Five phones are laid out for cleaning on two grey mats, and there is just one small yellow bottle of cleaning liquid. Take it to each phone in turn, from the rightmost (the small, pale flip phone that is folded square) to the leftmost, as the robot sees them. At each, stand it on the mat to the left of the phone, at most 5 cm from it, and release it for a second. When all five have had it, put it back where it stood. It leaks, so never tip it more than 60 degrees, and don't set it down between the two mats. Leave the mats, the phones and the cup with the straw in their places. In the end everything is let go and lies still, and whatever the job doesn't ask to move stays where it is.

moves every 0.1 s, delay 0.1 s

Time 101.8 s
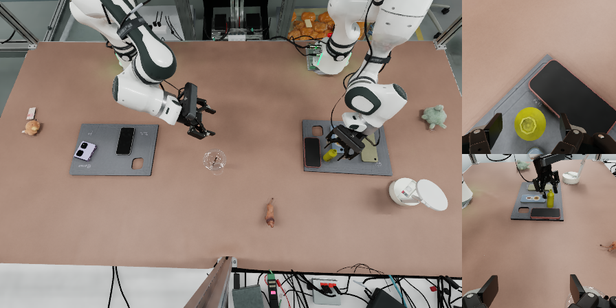C570 R479696351576564501501501400089e374598439 L603744338468591473435500576072e617598429

hold
L500501499500500500460
L500501499500500500460
L500501499500501500460
L500501499500501500460
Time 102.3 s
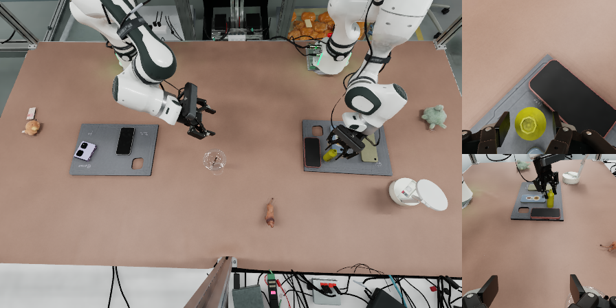C570 R479696351576564501501501400089e374598439 L603744338468591473435500576041e617598429

L500501499500500500460
L499501499500500500464
L499501500500500500464
L499501499500500500464
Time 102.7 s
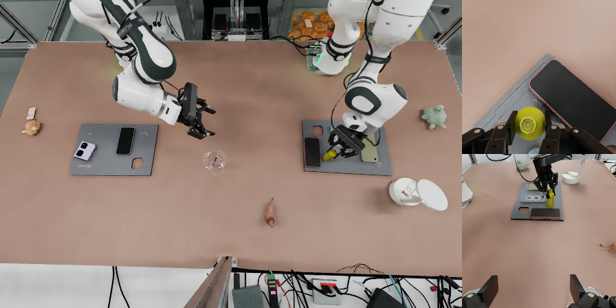C570 R479696351576564501501501400089e374598439 L603744338468591473435500576036e617598429

hold
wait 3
L501488500
L503475501
L512467509500497500490
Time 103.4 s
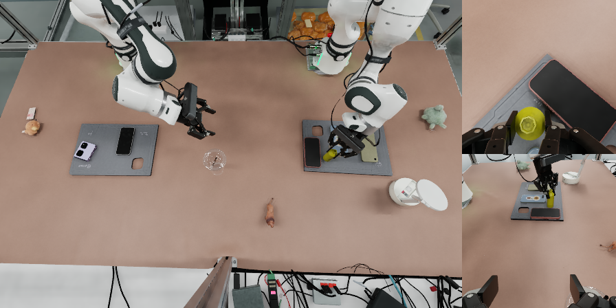C570 R479696351576564501501501400089e374598439 L603743338469591473435500576036e617598430

L521462519499495501490
L530467531500495502490
L535474538500495502490
L538482540500494502490
